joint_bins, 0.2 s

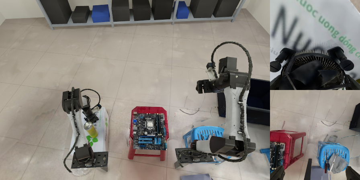R joints -12 77 99 -85 -5 -12, 272 -352 776, 46 -1 -89, 2 -100 2, 93. L joints 13 149 76 -18 -2 61, 361 403 261, -2 3 -100, -73 -68 -1, 92. Camera -162 30 1423, 56 0 -83, -4 -100 -2

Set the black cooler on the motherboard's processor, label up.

128 128 128 128 128 128 255 128 128 128 128 128 128 255
